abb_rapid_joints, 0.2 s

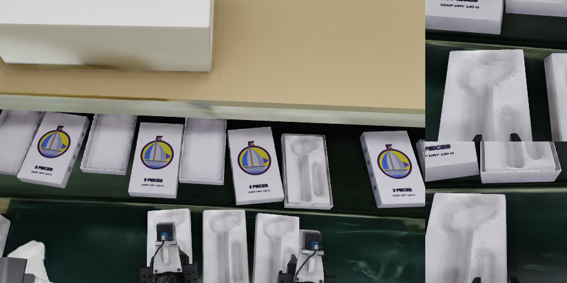R joints 84 60 25 -51 47 83, 138 -157 82, 74 -2 -67, -3 -100 1, 22. L joints -85 82 37 -48 -48 -92, 143 101 75, 74 10 -67, 12 -99 -2, 21. Camera -23 2 857, 48 3 -88, 5 -100 -1
T_ROB_R: MoveAbsJ [83.6,59.6,25.1,-51.0,47.5,82.9], vmax, fine, tool0;
T_ROB_R: g_MoveTo 21.7;
T_ROB_L: MoveAbsJ [-84.9,82.4,37.3,-48.0,-47.7,-92.3], vmax, fine, tool0;
T_ROB_L: g_MoveTo 21.3;

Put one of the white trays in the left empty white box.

T_ROB_R: g_MoveTo 21.4;
T_ROB_L: MoveAbsJ [-84.2,83.9,34.5,-42.4,-47.7,-91.2], vmax, fine, tool0;
T_ROB_L: g_MoveTo 21.5;
